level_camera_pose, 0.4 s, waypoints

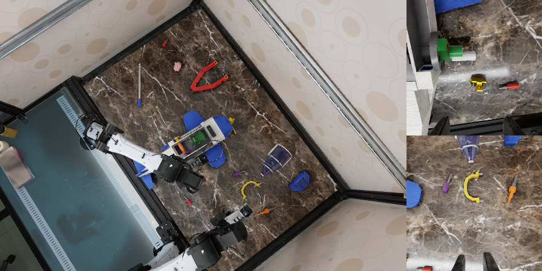R 110 1089 -129, 39 85 34, 65 1 -76, 17. L -74 1181 21, 11 99 -6, 50 -10 -86, 48. Camera 1346, 0 99 15, 100 0 0
R527772218539585534565501424017 L481795255511599494550490414048

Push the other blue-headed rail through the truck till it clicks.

R527772218539585534565500424016 L472789301503600502581499441048
